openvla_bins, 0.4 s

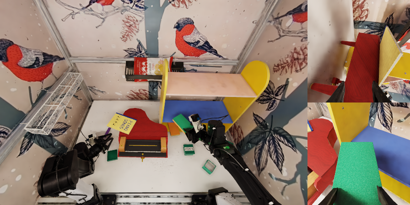R 196 147 733, -49 -21 85, 83 -40 38, 55. L -276 222 810, 57 -49 65, 1 -80 -61, 40. Camera 875, 2 -67 -75

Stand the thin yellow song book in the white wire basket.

128 128 128 128 128 128 37 127 127 126 129 127 130 109
